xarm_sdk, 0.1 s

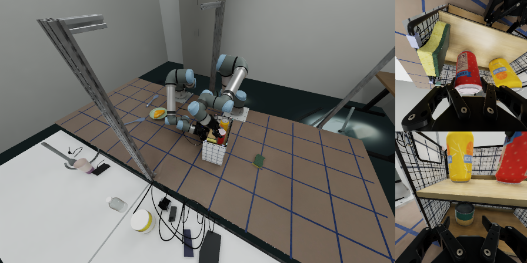R 498 283 75, -29 90 -34, 95 31 1, 85. L 593 372 252, -24 57 -79, -92 -39 0, 67. Camera 1221 500 955, -60 -30 -74, -45 89 1
right.set_servo_cartesian([498.5, 282.8, 75.0, 178.4, -70.1, 109.3])
right.set_gripper_position(826)
left.set_servo_cartesian([592.5, 372.4, 252.2, 180.0, 38.0, -67.2])
left.set_gripper_position(647)

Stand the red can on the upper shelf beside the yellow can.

right.set_servo_cartesian([498.6, 282.8, 74.9, 178.4, -70.2, 109.4])
right.set_gripper_position(821)
left.set_servo_cartesian([592.6, 372.5, 251.8, 180.0, 38.0, -67.2])
left.set_gripper_position(311)
